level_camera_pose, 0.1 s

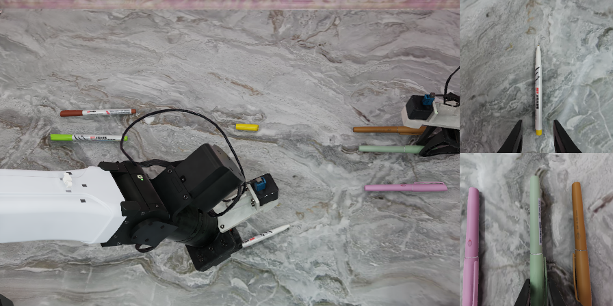R 338 701 464, -50 87 3, 3 -2 100, 16. L -5 670 283, 43 88 20, 41 0 -91, 31. Camera 724, -1 84 54, 100 1 0
R584675366450587503503498600016 L499668321543588520541500409031

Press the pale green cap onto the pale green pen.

R584677365451587501504501600000 L499668321544588520541500409031
